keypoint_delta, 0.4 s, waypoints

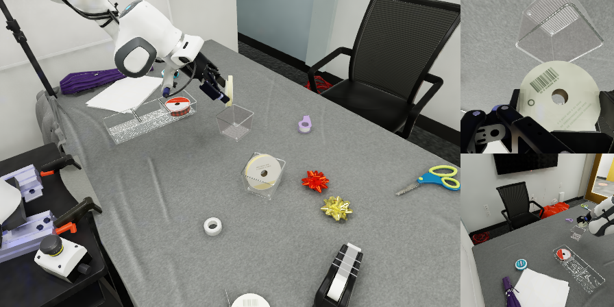R -37 462 769, 63 77 9, -6 -7 100, 83. Camera 632, -4 68 73, 100 5 0

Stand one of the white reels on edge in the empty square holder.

R511538522518477530521491451
